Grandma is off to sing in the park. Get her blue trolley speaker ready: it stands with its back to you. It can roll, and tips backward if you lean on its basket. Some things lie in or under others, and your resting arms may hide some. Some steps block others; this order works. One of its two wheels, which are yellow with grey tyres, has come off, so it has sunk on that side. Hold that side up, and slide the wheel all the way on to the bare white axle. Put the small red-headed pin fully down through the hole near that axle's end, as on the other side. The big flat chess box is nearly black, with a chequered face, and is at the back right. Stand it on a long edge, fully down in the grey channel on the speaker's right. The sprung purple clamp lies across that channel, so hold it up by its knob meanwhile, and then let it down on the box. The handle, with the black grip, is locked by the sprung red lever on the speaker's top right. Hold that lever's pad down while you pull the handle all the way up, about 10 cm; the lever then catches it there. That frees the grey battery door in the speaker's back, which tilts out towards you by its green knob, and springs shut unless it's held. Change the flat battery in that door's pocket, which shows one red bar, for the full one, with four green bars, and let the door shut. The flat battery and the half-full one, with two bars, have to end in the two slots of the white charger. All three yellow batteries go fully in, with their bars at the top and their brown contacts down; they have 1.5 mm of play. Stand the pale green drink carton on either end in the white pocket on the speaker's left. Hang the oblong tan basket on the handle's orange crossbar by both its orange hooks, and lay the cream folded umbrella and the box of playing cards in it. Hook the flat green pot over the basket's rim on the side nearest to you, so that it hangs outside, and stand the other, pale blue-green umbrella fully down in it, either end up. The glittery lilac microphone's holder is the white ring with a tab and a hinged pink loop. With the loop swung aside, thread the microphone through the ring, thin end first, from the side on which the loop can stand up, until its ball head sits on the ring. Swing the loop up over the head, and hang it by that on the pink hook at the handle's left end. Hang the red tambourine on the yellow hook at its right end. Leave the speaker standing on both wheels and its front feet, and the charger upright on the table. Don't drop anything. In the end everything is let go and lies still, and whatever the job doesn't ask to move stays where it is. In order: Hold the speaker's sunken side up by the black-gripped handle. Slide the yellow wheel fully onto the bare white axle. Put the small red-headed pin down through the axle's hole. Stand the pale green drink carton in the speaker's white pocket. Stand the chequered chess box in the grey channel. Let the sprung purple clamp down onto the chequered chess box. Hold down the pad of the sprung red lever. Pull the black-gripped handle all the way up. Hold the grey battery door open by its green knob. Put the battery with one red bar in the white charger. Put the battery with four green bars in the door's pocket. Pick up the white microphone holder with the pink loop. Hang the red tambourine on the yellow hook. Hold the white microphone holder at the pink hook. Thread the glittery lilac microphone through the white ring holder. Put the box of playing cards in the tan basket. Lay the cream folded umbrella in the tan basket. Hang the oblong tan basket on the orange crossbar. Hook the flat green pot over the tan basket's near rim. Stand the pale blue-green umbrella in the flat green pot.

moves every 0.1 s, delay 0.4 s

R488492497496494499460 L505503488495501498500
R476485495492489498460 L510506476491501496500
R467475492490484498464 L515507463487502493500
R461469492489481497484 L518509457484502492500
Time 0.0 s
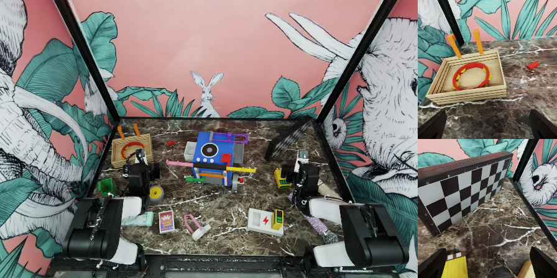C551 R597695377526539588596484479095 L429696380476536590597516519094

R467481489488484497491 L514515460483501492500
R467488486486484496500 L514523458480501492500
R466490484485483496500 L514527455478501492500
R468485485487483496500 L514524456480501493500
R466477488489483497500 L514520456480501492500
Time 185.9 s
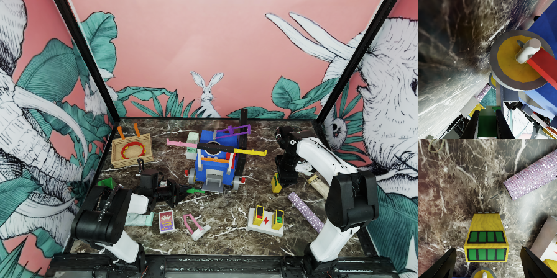C551 R576698360504600499497500400074 L482708353584542535510425566018

R500509501
R500507500
R501507499
R501507498
R501507499
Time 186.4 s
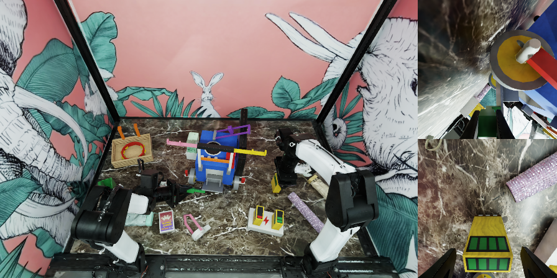C551 R576700360504600501497501400074 L482708353584542535510425566018

R500506499
R500505499
R500505499
R500504499
R500502500
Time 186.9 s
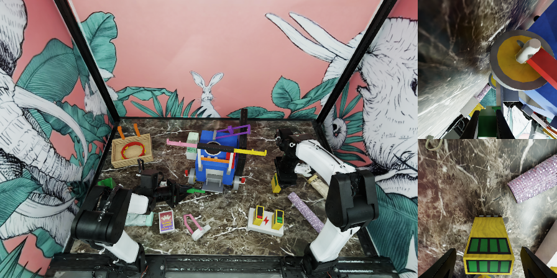C551 R576701360504600501498501400074 L482708353584542535510425566018

hold
hold
hold
hold
R500500500500501500492
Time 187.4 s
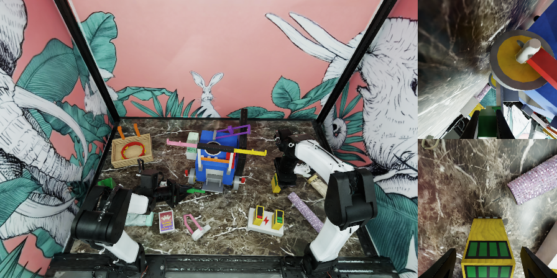C551 R576702360504600499498499400074 L482708353584542535510425566018

R500499500500501500492
R500500500500501500484
R500500500500500500484
R500500500500500500484
R500500500500500500484
R500500500500500500484
R500500500500500500492
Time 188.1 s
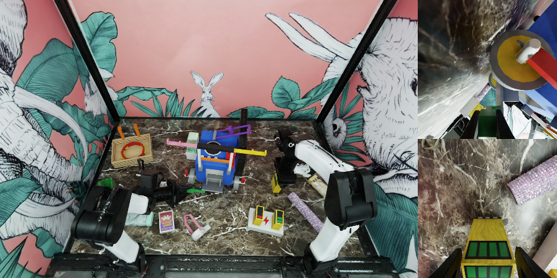C551 R576702360504600499498499400053 L482708353584542535510425566018

R500500500500500500492
R500499500500500500492
hold
hold
hold
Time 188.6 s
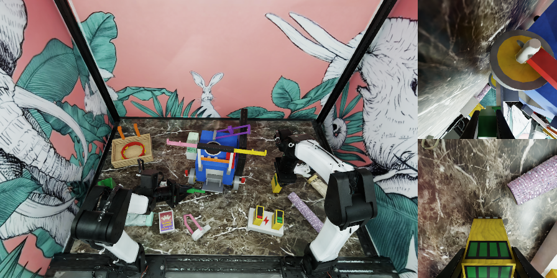C551 R576702360504600499498499400051 L482708353584542535510425566018

R500484500
R499468499
R497456494505493499490
R495453487508485498490
R494457478511479497490
R492459477513475496490
R491467479514474495490
R491473482514474494490
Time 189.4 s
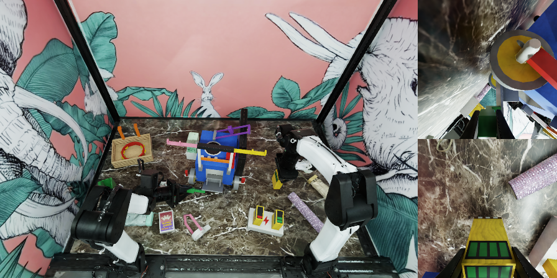C551 R575692360503600504504504400051 L482708353584542535510425566018

R487477485514474494490
R484477489516474494490
R480478491517474494490
R479480491517474494490
R476482490517474494490
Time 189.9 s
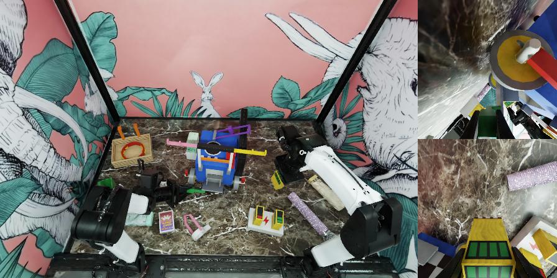C551 R571682351504598517532515406051 L482708353584542535510425566018

R473484490517475493490
R469486489518476493490
R467486490519477493490
R465486491521479493490
R464484493522481494490
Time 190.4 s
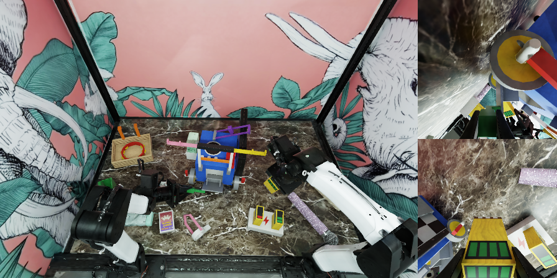C551 R559677343501595532565524428051 L482708353584542535510425566018

R474485499519488497490
R473483502520490498490
R469482502521490498490
R468483501519491498490
R463486502519491498490
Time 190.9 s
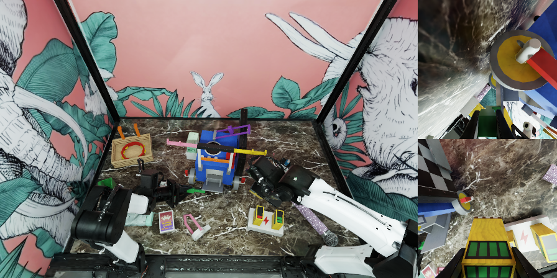C551 R545676336498589546586525455051 L482708353584542535510425566018

R461486506519492498490
R458483506519492500490
R458482507519493501490
R460481509518493501490
R462483509517493500490
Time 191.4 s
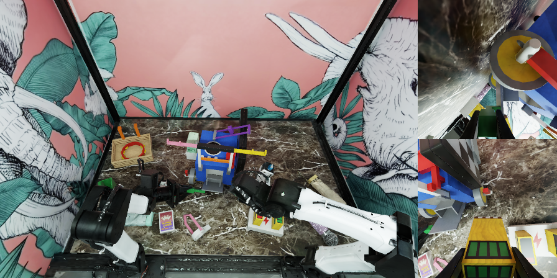C551 R534675333497582558593523472051 L482708353584542535510425566018

R464485509516493500490
R466487508515493499490
R468488508514494499490
R471488508512495500490
R477487507511497502490
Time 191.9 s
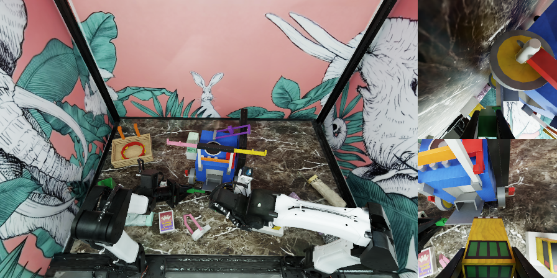C551 R519677333494573568597519488051 L482708353584542535510425566018

R481486507510497502490
R482486506509497502490
R482486506509497502490
R482487505509498502490
R483487504509498502490
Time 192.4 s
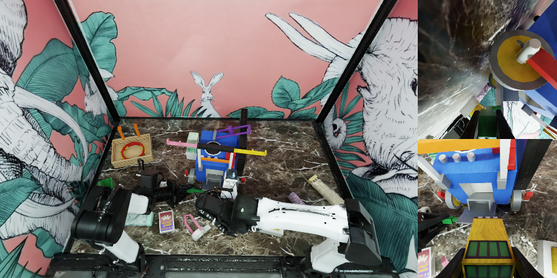C551 R512679334494570572599514495051 L482708353584542535510425566018

R481488505508498503490
R482488506508498504490
R483488506507499506490
R483487506506500507490
R484487507506501508490
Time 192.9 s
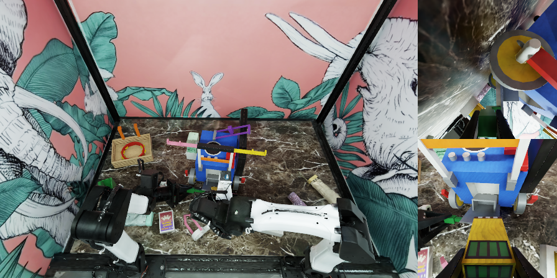C551 R510679334495568574600509499051 L482708353584542535510425566018

R484487507506501509490
R484487507506501509490
R484487507506501509490
R485487506506501509490
R488488505505501508490
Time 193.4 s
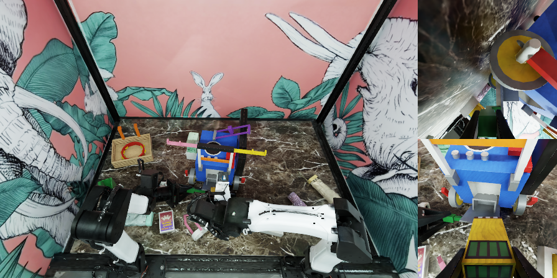C551 R510679334496567574600506501051 L482708353584542535509425566018

R496492502503500503490
R501496500
R503498499
R504499498
R503499498
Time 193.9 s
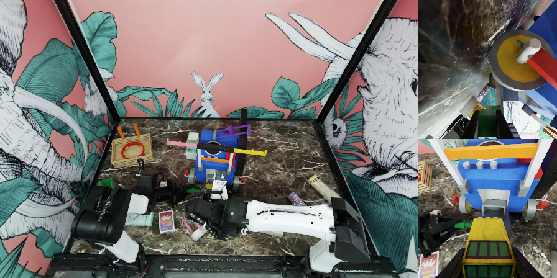C551 R505677336491562578599515500051 L482708353584542535509426566018

R503499498
R503499498
R502499498
R502499499
R501498499
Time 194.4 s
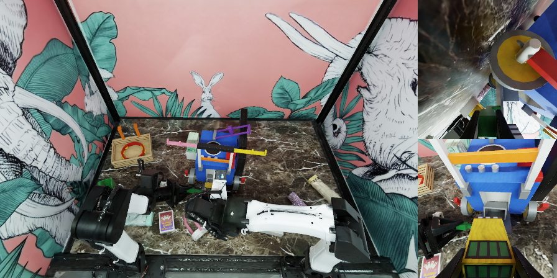C551 R505677336491562578599513501051 L482708353584542535509426566018

R501498500
hold
hold
hold
hold
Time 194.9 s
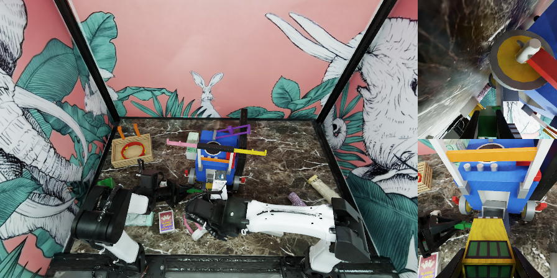C551 R506677336492562578599512501051 L482708353584542535509426566018

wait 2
R500506503
R500510506
R501514508
R501518509
R501519511
R499518511
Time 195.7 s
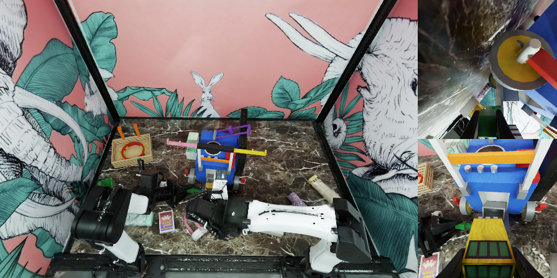C551 R505676336491562578599513501051 L482708353584542535509426566018

R498518509
R498518508
R498518507
R498518507
R498519506
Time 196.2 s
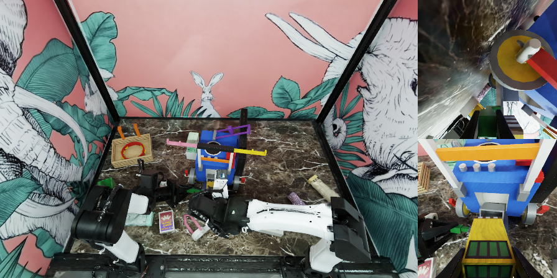C551 R506680339491561579599513501051 L482708353584542535509426566018

R498520506
R498520505
R498518504
R498517502
R498516501497500499490
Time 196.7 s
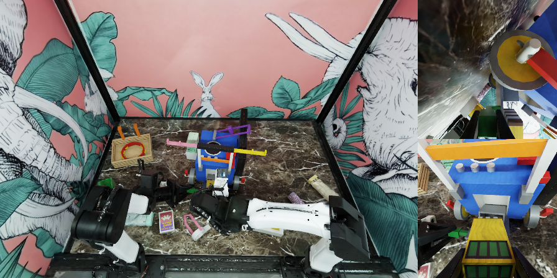C551 R507683342490561579599514501051 L482708353584542535509426566018

R499517501497500498490
R499516501497500498490
R499517501497500498490
R499515501497500498490
R500510500
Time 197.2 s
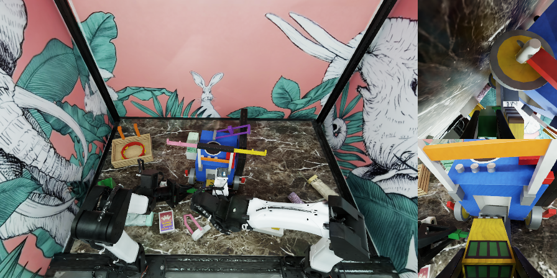C551 R506683342490561579599515501051 L482708353584542535509426566018

R500504500
R500503499
R500502499
R500502498
R500502498
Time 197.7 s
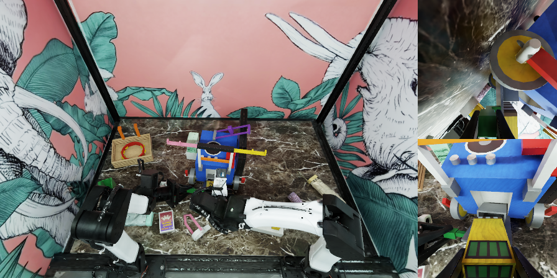C551 R506686343491562578599513501051 L482708353584542535509426566018

R500502498
R500502499
R500502499
R500502499
R500502499
R500502499
R501504502
R502506504
R502507504
R502508505
R502508505
R502507504
R502506502
R502505501
R503504501
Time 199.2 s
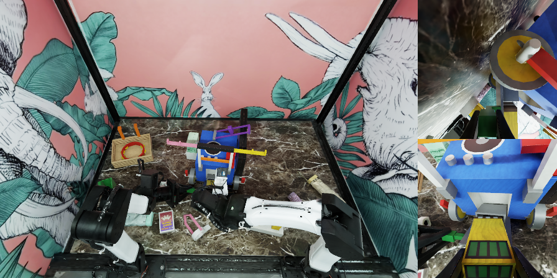C551 R507688345491562578599515500051 L482708353584542535509426566018

R503504500
R502504499
R502503499
R503503499
R503503499
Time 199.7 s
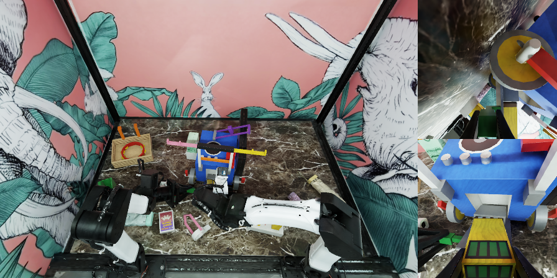C551 R507689346490562577599515500051 L482708353584542535509426566018

R502503499
R502503499
R502503499
R503503499
R502503499
R502503498
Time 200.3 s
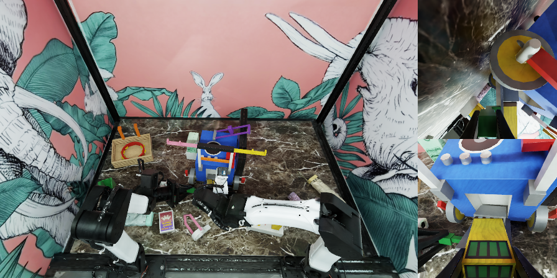C551 R507689346490562578599515500051 L482708353584542535509426566018

R502503498
R502502499
R504502499
R505501499
R505501499
R504501499
R504502500
R504502501
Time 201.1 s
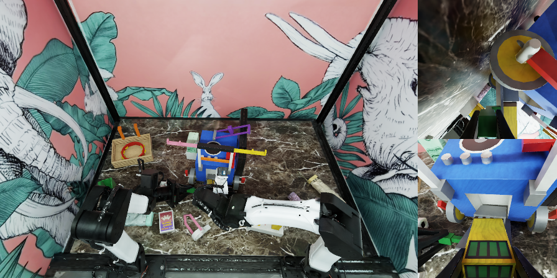C551 R507689346490562578599515501051 L482708353584542535509426566018

R504503503
R504504504
R504504504
R504504503
R504504503
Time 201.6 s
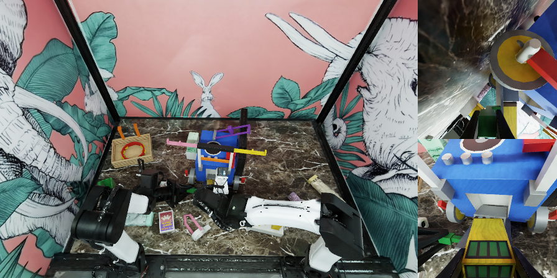C551 R507689346490562578599515502051 L482708353584542535509426566018

R504504503
R504504503
R504504503
R504504503
R504504503
R504504503
R504504503
R504504503
R504504503
R504504503
R503500500
R502497496
R503496497
R504497497
R505497498
R506497498
R506499500
R506500502
R505502502
R504502502
R504503504
R504504505
R504504505
R504504505
R505505504
R505505504
R505505504
R505505504
R505505505
R505505504
R505505504
R505505504
R505505504
R505505504
R505505504
R505501500
R505497496
R506496497
R506496497
R507497498
R508497497
R508497497
R508497497
R507497497
R507497497
R506497498
R506497499
R506497499
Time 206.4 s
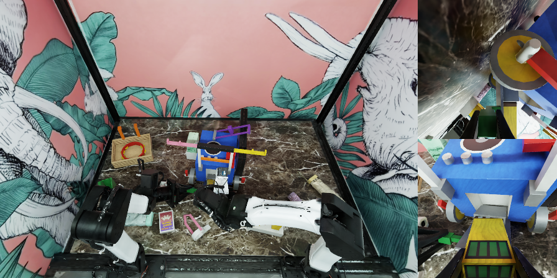C551 R508689346490562578599514502051 L482708353584542535509426566018

R506498499
R505499500
R505500500
R505500500
R505500501
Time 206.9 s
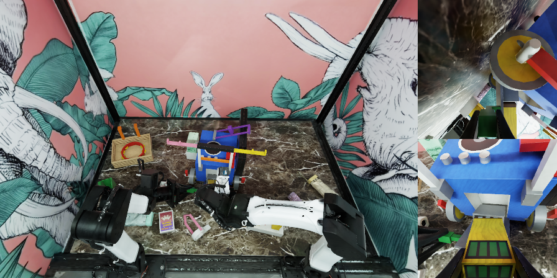C551 R508688346489563577599516501051 L482708353584542535509426566018

R505500501
R504500500
R504500500
R504500501
R504500501
R504500501
R503501502501503496490
R501503504501505494490
R499504505501507491490
R498507508502508490490
R498509510503509490490
R498510511503509490490
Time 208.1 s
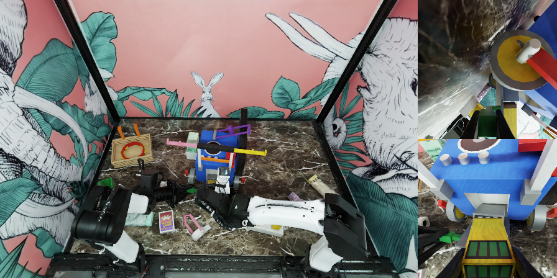C551 R508688345489564576599516500051 L482708353584542535509426566018

R497510509503507492490
R497511511502508492490
R497512511502508492490
R498512511502507492490
R499511509503505494490
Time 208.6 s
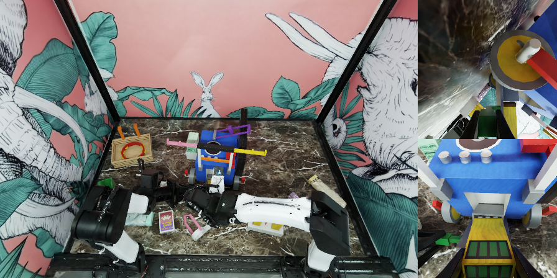C551 R506689346501564577600506493051 L482708353584542535509426566018

R501509508502503496490
R501509507502503496490
R501509507502503496490
R501509507502502496490
R501508507502502497490
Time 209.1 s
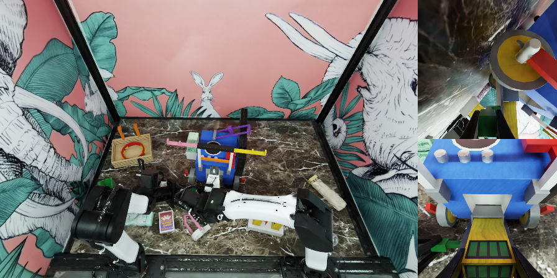C551 R505689347508564576599502488051 L482708353584542535509426566018

R502507505
R502506504
R502506504
R502506504
R502506504
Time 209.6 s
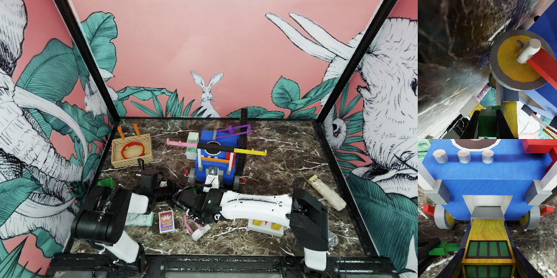C551 R504690347511563577599500486051 L482708353584542535509426566018

R502506504
R502506504
R502506504
R502506504
R502506504
R502506504
R500506505
R499505506
R499509510
R500512513
R501514515
R501514515
R501514515
R501512513
R501513513
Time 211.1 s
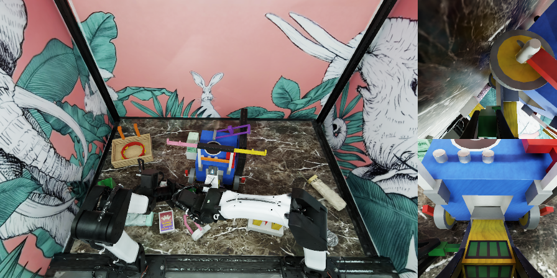C551 R504691348512562577599499486051 L482708353584542535509426566018

R501514514
R501514514
R501512513
R501509509
R500507506
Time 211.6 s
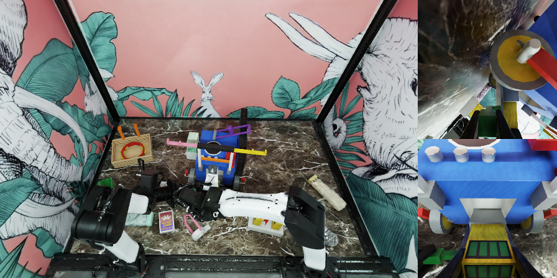C551 R505693351512562578599499485051 L482708353584542535509426566018

R500506505
R500506505
R500506505
R500506505
R500505504
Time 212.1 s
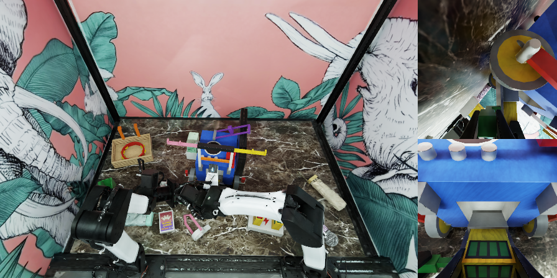C551 R505695353512562578599499485051 L482708353583542535509426566018

R500503502
R500502501
R500502501
R500502501
R500502501
R500502501
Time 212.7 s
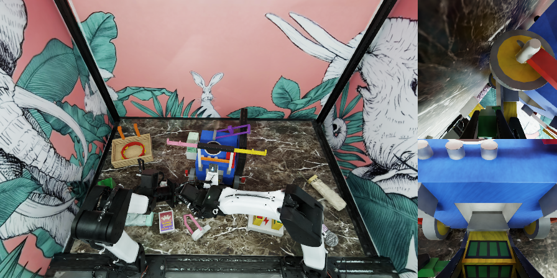C551 R505695354513562577599499485051 L482708353583542535509426566018

R500502501
R500502501
R500502501
R500502501
R500501501500499500526
R500500500500499500526
R496497500500499502518
R487497495499497504500
R485488483499497504500
R483479472499497504500
R482471461498496504500
R481465454498495504500
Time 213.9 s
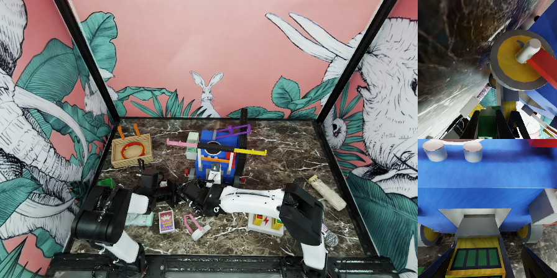C551 R508696355517561578598495482076 L482708353583542535510426566018

R481465458499496506500
R478471461494493505500 L501496502492500501490
R475477463489490506500 L501492504485500502490
R470484465485486506500 L501488506478500503490
R467491463482484505500 L501488506475500504490
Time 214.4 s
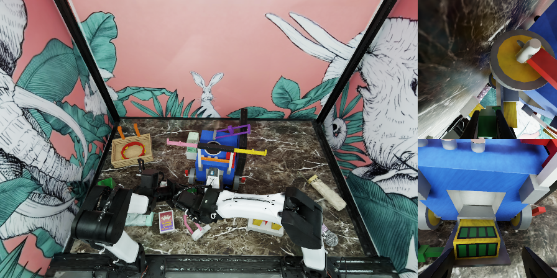C551 R508693345520562576598487485077 L482708353583542535510426566018

R465493463481482504500 L501489507474500504490
R462494463480481505500 L501489507475500504490
R461497462479481504500 L501490508475500504490
R462499461479480503500 L501490508475500504490
R461499460479480503500 L501491509475500504490
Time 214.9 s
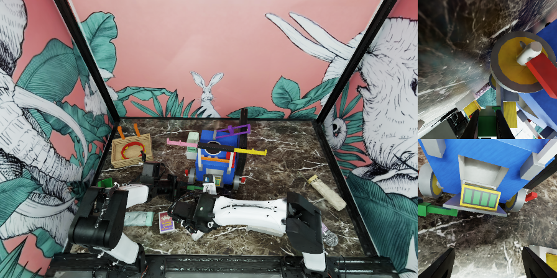C551 R506692335519572567597475499077 L482704356582553523512445583018

R462498459479480503500 L501492509476500504490
R461498459478480503500 L501493510476500504490
R462498459478480503500 L501494510477500504490
R466495466483484506500 L500496507484500503490
R468494467485485506500 L500498503492500502490
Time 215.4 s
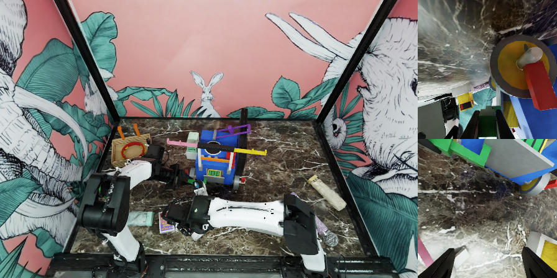C551 R501696325518586548591467525077 L483700360579562501514480597018

R468492468486486507500
R466492468486487507500
R468491472489489509500
R470491474490490509500
R471490475491491510500
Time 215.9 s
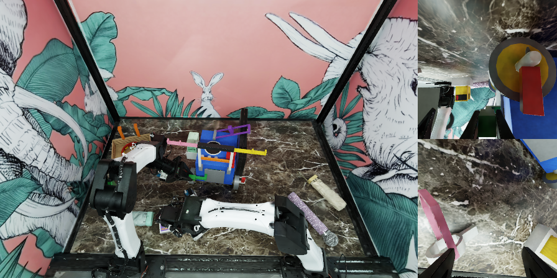C551 R499699319520592535584465543077 L483699362577563491515496599018

R469490475491491510500
R468490475491491510500
R468490475491491510500
R469490476491492510500
R472489478493493511500
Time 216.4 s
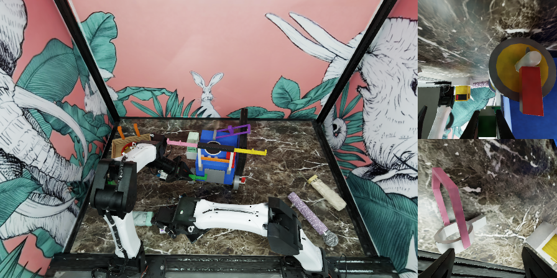C551 R497701315522594526578466553077 L483699362577563491515497599018

R473488480495495512500
R473488482496496513500
R473488483497496513500
R472488484497496513500
R472488484497496513500
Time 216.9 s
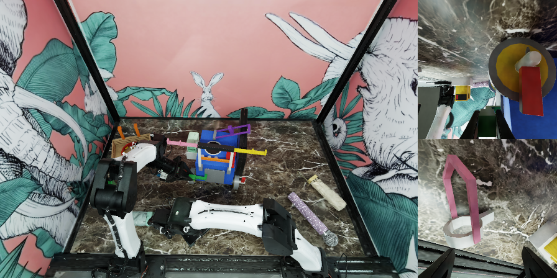C551 R496702312524595521575468558077 L483699362577563490515497599018

R474488487498497513500
R481491492499498510500
R489493498500500507500
R494492501500500505500
R496492501501500504500
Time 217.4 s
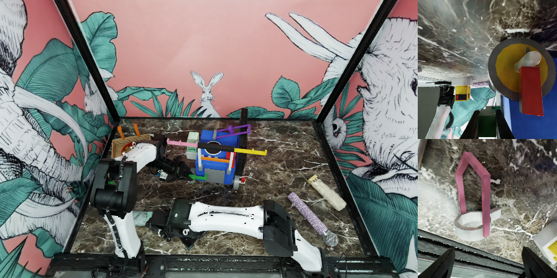C551 R491700308518597519574474562077 L483699362577563490515497599018

R498492501
R500493502
R501495501
R502499501
R502501501
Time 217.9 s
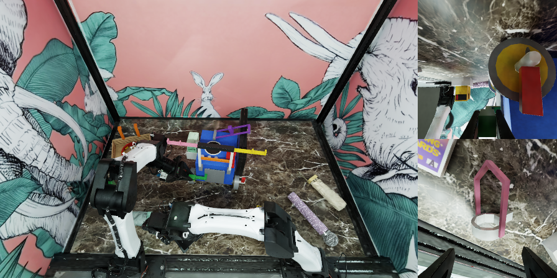C551 R489700308513597519575478562077 L483699362577563490515497599018

R502502501
R502502501
R502502501
R502502501
R502502501
R502502501
R502502501
R502502501
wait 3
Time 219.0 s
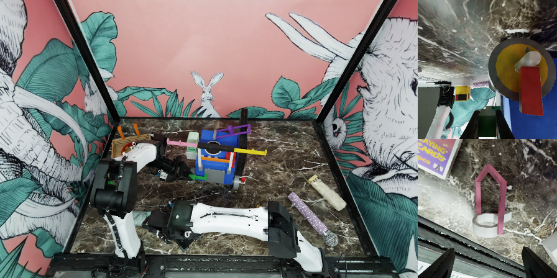C551 R489698308512597520576478562077 L483699362577563490515497599018

hold
L500500501500500500521
L500500501500500500521
L500499500500500499515
L502498498499500497500
L503497498499500496500
